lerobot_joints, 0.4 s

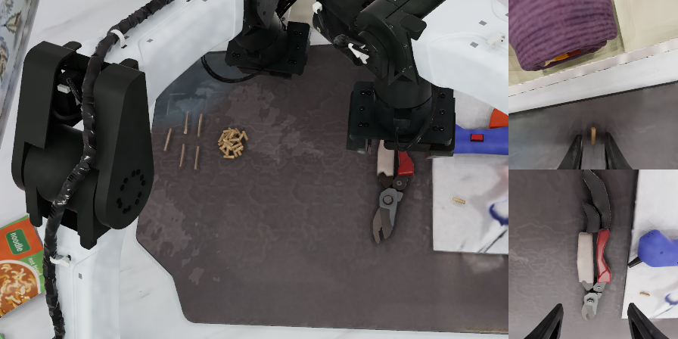R joints 42 125 108 -72 0 47, 314 -18 75, 1 1 -100, -8 -100 -1, 64. L joints -20 131 102 -46 -2 -9, 471 139 17, 25 -5 -97, -20 -98 0, 21. Camera 10 11 719, 39 20 -90, 7 -98 -18
{"right_j1.pos": 42.1, "right_j2.pos": 125.1, "right_j3.pos": 107.5, "right_j4.pos": -71.9, "right_j5.pos": -0.2, "right_j6.pos": 46.7, "right_grip.pos": 69, "left_j1.pos": -20.2, "left_j2.pos": 131.1, "left_j3.pos": 101.9, "left_j4.pos": -46.2, "left_j5.pos": -1.8, "left_j6.pos": -9.0, "left_grip.pos": 23}

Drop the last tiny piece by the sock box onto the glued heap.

{"right_j1.pos": 42.1, "right_j2.pos": 125.1, "right_j3.pos": 107.5, "right_j4.pos": -71.9, "right_j5.pos": -0.2, "right_j6.pos": 46.7, "right_grip.pos": 70, "left_j1.pos": -20.1, "left_j2.pos": 131.7, "left_j3.pos": 102.8, "left_j4.pos": -47.1, "left_j5.pos": -1.8, "left_j6.pos": -9.4, "left_grip.pos": 10}
